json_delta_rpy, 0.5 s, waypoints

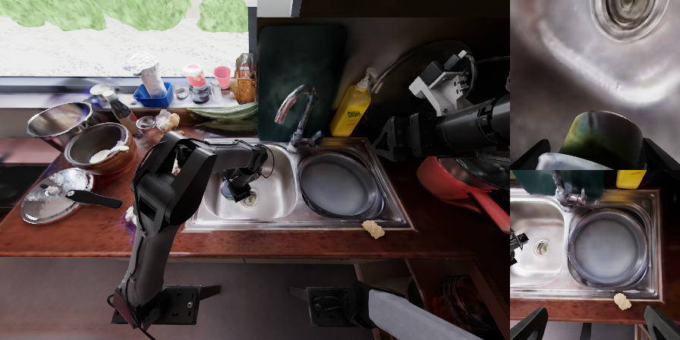R 278 -288 515, 49 1 -87, 3 -100 1, 92. L 358 97 159, 6 39 -92, -81 -52 -27, 83. Camera 55 -3 760, 55 1 -83, 1 -100 0

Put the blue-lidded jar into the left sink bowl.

{"right": {"position": {"x": 0.0, "y": 0.0, "z": 0.1}}, "left": {"position": {"x": -13.5, "y": -13.0, "z": -78.4}, "rotation": {"roll": -0.8, "pitch": 0.4, "yaw": 4.5}, "grip": 0.46}}
